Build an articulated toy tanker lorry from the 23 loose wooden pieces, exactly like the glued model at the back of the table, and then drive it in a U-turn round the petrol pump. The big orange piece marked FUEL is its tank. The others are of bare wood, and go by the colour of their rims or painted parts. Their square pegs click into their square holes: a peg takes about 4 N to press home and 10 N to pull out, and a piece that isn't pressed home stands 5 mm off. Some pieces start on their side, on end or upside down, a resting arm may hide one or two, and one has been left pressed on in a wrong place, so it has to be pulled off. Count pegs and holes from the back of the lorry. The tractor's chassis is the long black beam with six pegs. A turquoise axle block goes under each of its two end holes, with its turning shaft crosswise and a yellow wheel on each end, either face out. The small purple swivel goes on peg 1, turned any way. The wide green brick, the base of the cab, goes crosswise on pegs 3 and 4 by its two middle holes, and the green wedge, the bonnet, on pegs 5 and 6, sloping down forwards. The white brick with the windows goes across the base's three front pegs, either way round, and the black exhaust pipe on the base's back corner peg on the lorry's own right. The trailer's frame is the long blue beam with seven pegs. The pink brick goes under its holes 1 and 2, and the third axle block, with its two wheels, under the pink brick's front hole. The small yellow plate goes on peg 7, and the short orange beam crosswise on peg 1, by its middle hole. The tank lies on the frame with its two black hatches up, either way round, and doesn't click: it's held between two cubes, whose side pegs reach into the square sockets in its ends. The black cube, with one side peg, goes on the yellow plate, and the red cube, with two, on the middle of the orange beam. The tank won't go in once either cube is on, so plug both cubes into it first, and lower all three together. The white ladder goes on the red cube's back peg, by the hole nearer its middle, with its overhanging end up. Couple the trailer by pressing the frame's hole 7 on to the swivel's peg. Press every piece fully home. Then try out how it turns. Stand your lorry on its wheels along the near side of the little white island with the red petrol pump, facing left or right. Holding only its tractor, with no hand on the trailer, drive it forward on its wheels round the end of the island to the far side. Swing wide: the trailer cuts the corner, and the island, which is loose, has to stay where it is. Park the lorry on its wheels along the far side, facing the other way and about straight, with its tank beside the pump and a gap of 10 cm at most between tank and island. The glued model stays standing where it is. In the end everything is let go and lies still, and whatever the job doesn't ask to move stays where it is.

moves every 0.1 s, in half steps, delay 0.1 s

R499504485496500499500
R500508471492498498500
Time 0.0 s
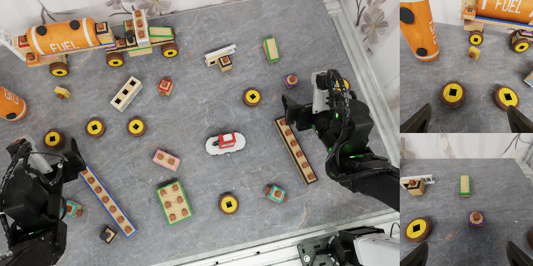C574 R568672328480547586597500523093 L411673293478543587595488530093

R500510451485496495460
R501510437479494493460
R500512422472492490476
R499524412462490488500
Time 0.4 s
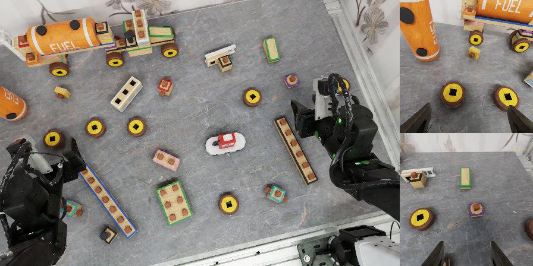C574 R569671322480552583597500523053 L411673293478543587595488530093

R497534399452486484500
R496540393447484482500
R496532397448484483500
R494522403452484484500
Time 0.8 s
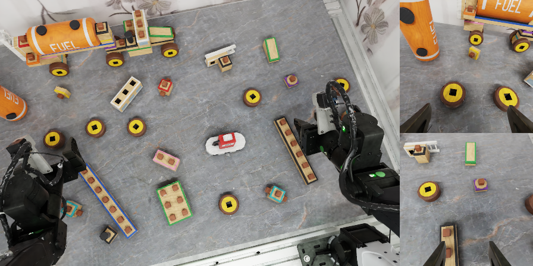C574 R569673309481567572596499527051 L411673293478543587595488530093

R495518409458484487500
R497518418464486488500
R498516432472488490500
R494518452477490493500
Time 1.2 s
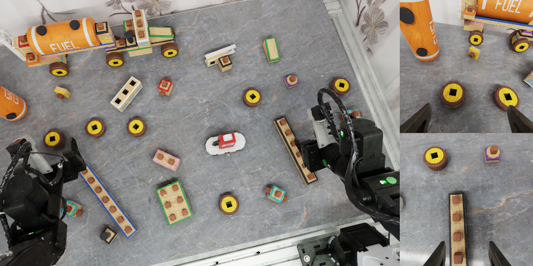C574 R569676297481580557594499533051 L411673293478543587595488530093

R494518470483492494500
R494516482489494496500
R492514488493494496500
R493508492495494497500
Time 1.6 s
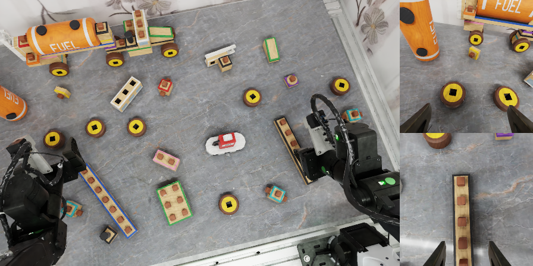C574 R569679292482585549594500535051 L411673293478543587595488530093

R493510494497494497500
R495514497
R494516501
R494516501
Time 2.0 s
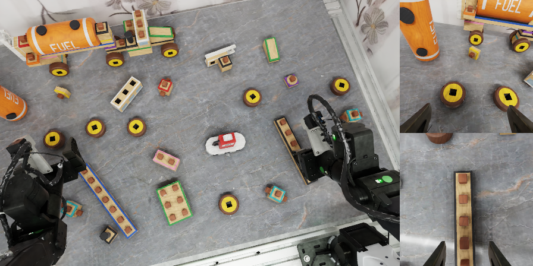C574 R569681292482586547593500536051 L411673293478543587595488530093

R494512501
R494506501
R494502501
R496502499
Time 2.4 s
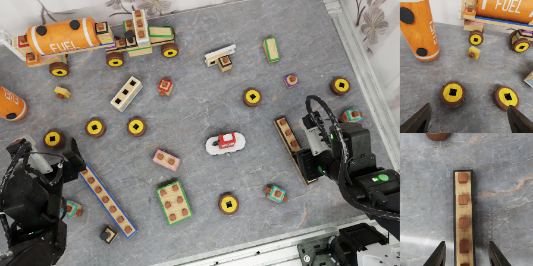C574 R568682292482586547593500536051 L411673293478543587595488530093

R497502497
R497504497
R497504495
R498502498
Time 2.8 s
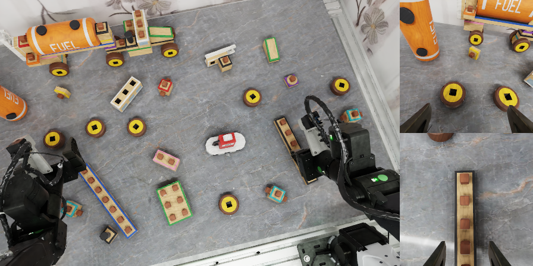C574 R568682292482586547593499537051 L411673293478543587595488530093

hold
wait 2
R499512504
R499522506
R496524507
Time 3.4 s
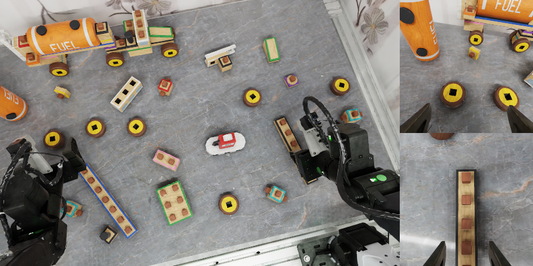C574 R568683292482587546592499538051 L411673293478543587595488530093

R496520507
R495514513
R496514511
R496514509
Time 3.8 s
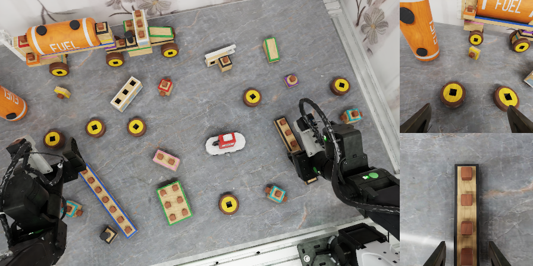C574 R567687292482587545592500538051 L411673293478543587595488530093

R496514509
R496514511
R496510509
R498504508
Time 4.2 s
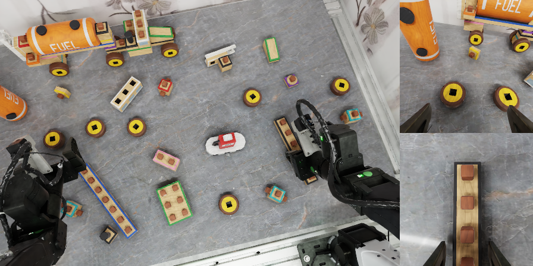C574 R567690293481587545592500539051 L411673293478543587595488530093

R499498506
hold
hold
hold
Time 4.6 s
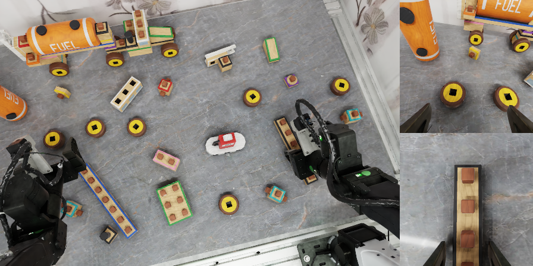C574 R566690294481587546592499539051 L411673293478543587595488530093

R502502500500502500460
R502500500500502500460
R500500500500502500467
R500500500500502500470
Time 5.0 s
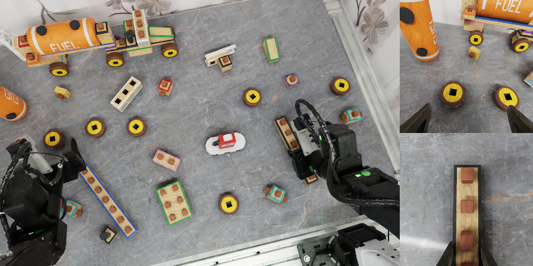C574 R567690294481586547592499539031 L411673293478543587595488530093

R500500500500502500470
R500500500500502502470
hold
hold
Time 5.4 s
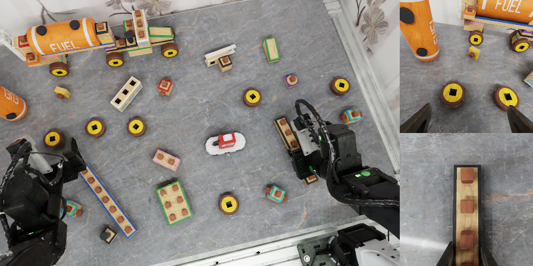C574 R567690294482586547592499538031 L411673293478543587595488530093

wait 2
R500486498
R500470498
R501456494494508501490
R499444494489516502490
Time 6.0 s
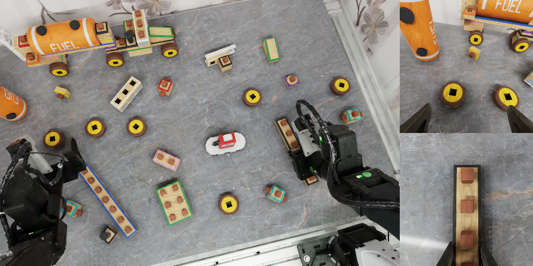C574 R567689293482587546593500537031 L411673293478543587595488530093

R497444483483526503490
R500454463477532501490
R505468448474540498490
R511474441474546496490
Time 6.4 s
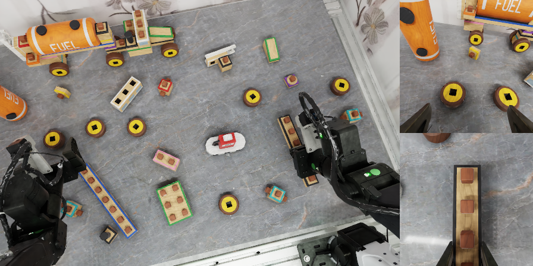C574 R565682291484589543596504527031 L411673293478543587595488530093

R514472444477552493490
R515470448481556492490
R516464452488558489490
R518462453494560489490
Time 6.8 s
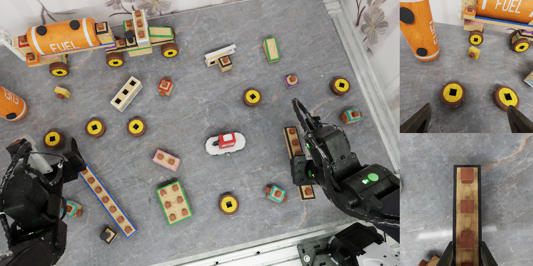C574 R564679282494594534600504506031 L411673293478543587595488530093

R523460452501560486490
R525456452507560485490
R528454455513558486490
R529452459517558485490
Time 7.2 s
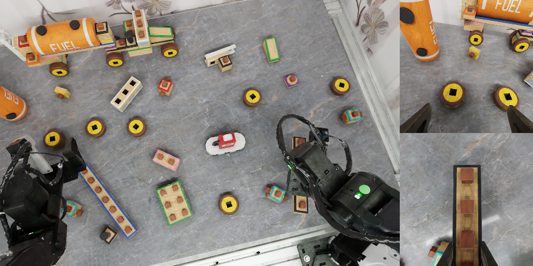C574 R563675274506594533599500483031 L411673293478543587595488530093

R530454464521552488490
R531456468521546488490
R531464478519536490490
R532476484516530491490
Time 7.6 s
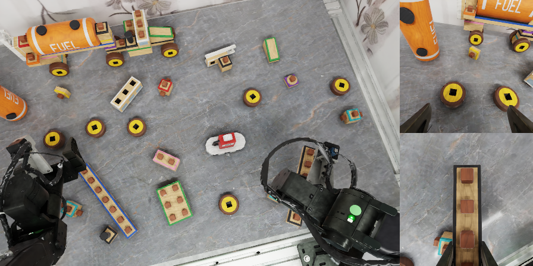C574 R563671268515592537594499465031 L411673293478543587595488530093

R529486490516524491490
R524492493516520491490
R526494495512514490490
R529500498509510488490
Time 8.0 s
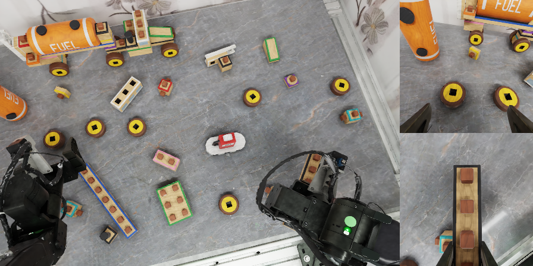C574 R563670265518590541589503455031 L411673293478543587595488530093

R528504502507506487490
R526508502505502485490
R522506503505500487490
R518502504504500489490
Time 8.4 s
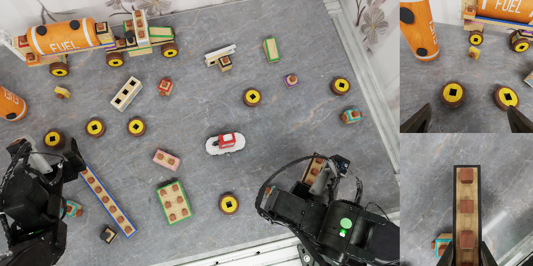C574 R564672265520589541587502452031 L411673293478543587595488530093

R517496506506500489490
R517494506506498489490
R519492506504498489490
R520492504504498489490
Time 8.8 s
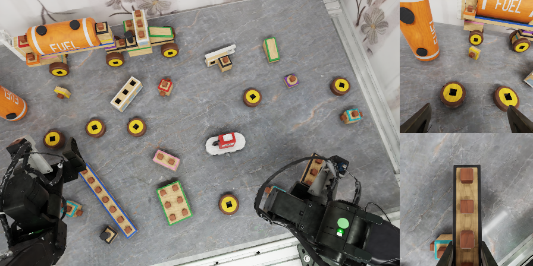C574 R564673265520589541587503451031 L411673293478543587595488530093

R520492504504498489490
R518492504504498489490
R516494501502498490490
R510496500499498494490
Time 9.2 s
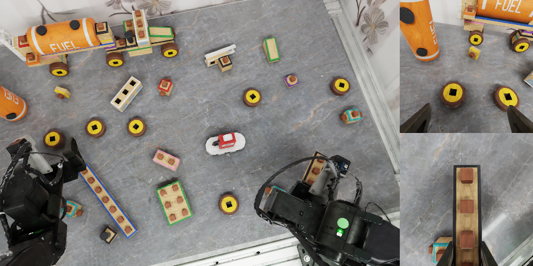C574 R565673265523587543587502451031 L411673293478543587595488530093

R506498499
hold
hold
hold
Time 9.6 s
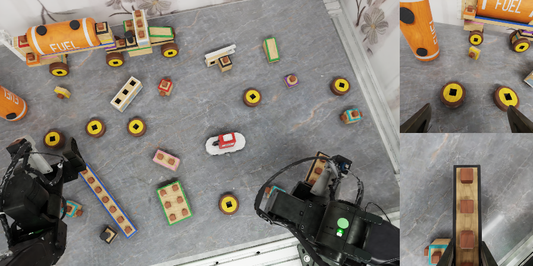C574 R566672265525587543588499452031 L411673293478543587595488530093

hold
R493502513
R488506528501502504490
R480512545503500505490
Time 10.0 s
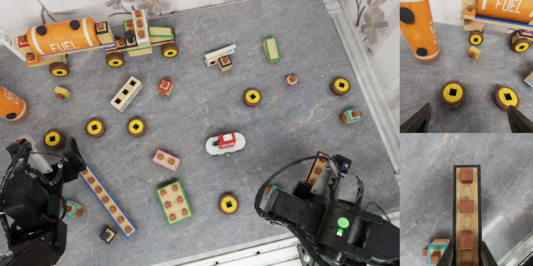C574 R567672266525587543588498452031 L411673293478543587595488530093

R472516555503498507490
R470514547504496509490
R468512544504494509490
R467508540504494509490
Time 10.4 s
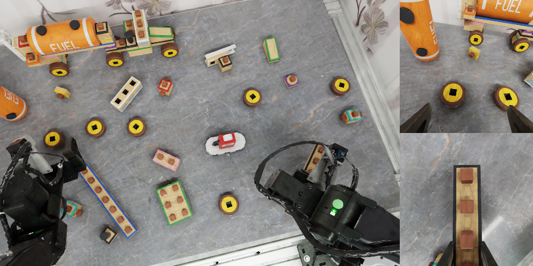C574 R566675272526587542587498450031 L411673293478543587595488530093

R470510536502496509490
R474506527502498509490
R472504527504498511490
R472502525504498511490
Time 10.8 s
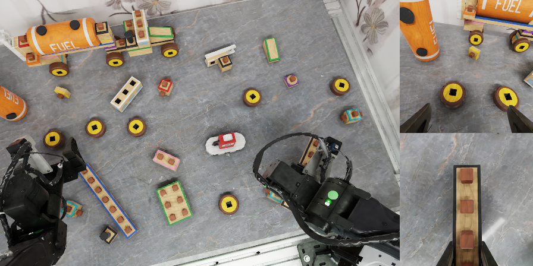C574 R565676276525587543588498452031 L411673293478543587595488530093

R474504527502498511490
R474504525502498511490
R472504525502498511490
R470502524502498511490
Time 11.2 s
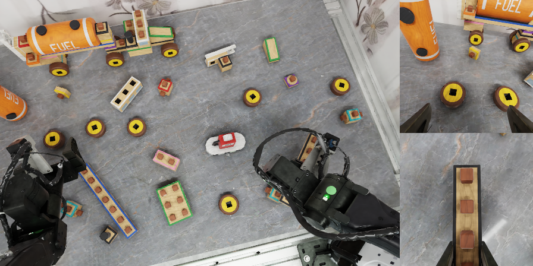C574 R564677278525586544588499452031 L411673293478543587595488530093

R473502521502498511490
R474500517502500511490
R475498513501500513490
R478498509500500510490
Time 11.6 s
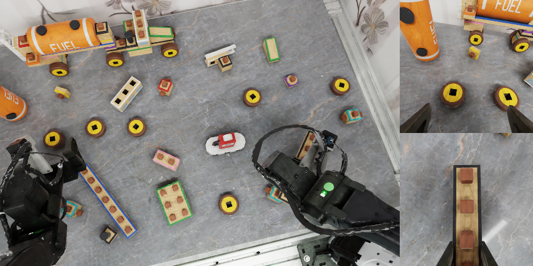C574 R564678280525586544588499452031 L411673293478543587595488530093

R478498509500500510490
R478498509500500510490
R482500506500500510490
R487500503501500506490
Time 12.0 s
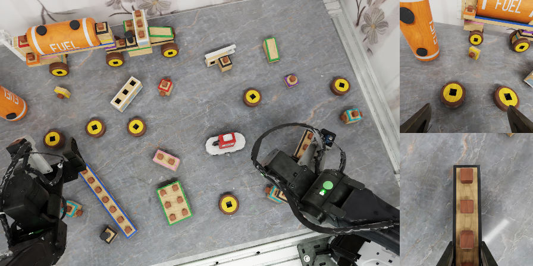C574 R562677281523587544588501452031 L411673293478543587595488530093

R494500501
hold
hold
hold
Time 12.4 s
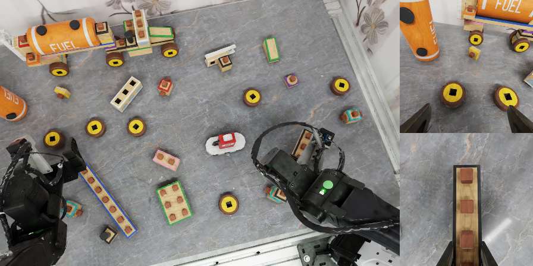C574 R561677281521587544588503452031 L411673293478543587595488530093

hold
R498506502
R496512501
R498512502
R500508500
R502506498
R505506497
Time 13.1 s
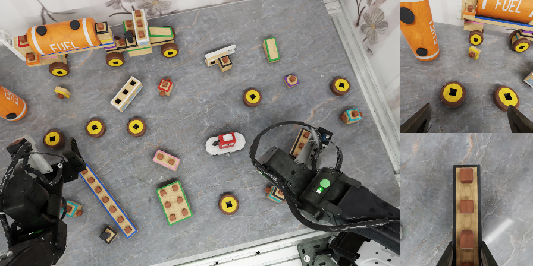C574 R560678282521587545588503452031 L411673293478543587595488530093

R505506495
R505506495
R505506495
R505506495
R505506495
R505506497
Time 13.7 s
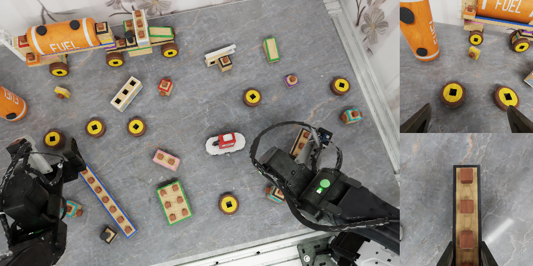C574 R560678282521587545588504452031 L411673293478543587595488530093

R502502498
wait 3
R500502500
R500504500498498498490
R502506500
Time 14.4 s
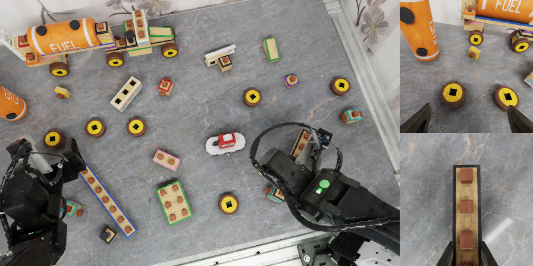C574 R561679281521587544588503452031 L411673293478543587595488530093

R502506500497500497490
R500506500497500497490
R500506500497500495490
R500506502497500495490
